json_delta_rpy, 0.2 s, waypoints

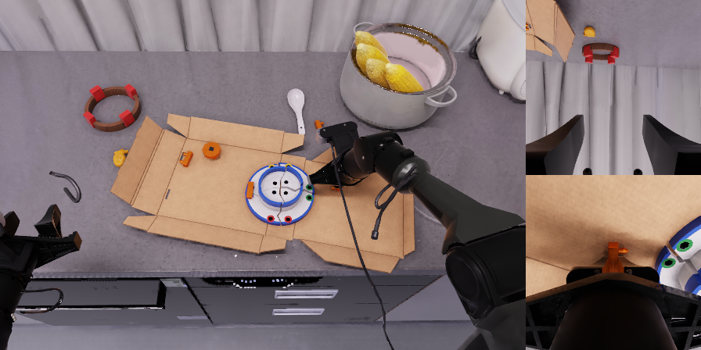R 402 -179 20, 33 9 -94, -26 97 1, 11. L 233 337 206, 91 15 -39, -17 99 -1, 55. Camera -8 -2 711, 52 -2 -85, -3 -100 0

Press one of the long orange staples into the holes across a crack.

{"right": {"position": {"x": 4.9, "y": -3.5, "z": 21.1}, "rotation": {"roll": -1.5, "pitch": -2.2, "yaw": 2.6}, "grip": 0.00}, "left": {"position": {"x": 27.4, "y": -43.0, "z": 17.7}, "rotation": {"roll": -12.9, "pitch": 3.0, "yaw": -5.7}, "grip": 0.76}}
